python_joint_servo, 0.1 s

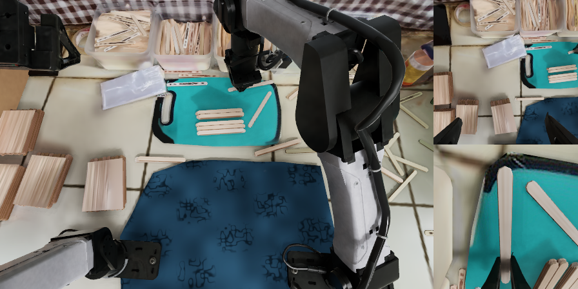R joints 26 139 119 -70 2 101, 425 -26 33, 1 -2 -100, -96 -27 -1, 10. L joints 12 77 94 -82 6 11, 276 271 299, 45 0 -89, -1 -100 0, 92. Camera 53 2 555, 36 4 -93, 6 -100 -2
right.servo_j([0.459, 2.420, 2.070, -1.224, 0.034, 1.759])
right.gripper.move(0.010)
left.servo_j([0.203, 1.336, 1.640, -1.428, 0.101, 0.195])
left.gripper.move(0.092)

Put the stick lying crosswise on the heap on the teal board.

right.servo_j([0.465, 2.450, 2.077, -1.219, 0.007, 1.756])
right.gripper.move(0.002)
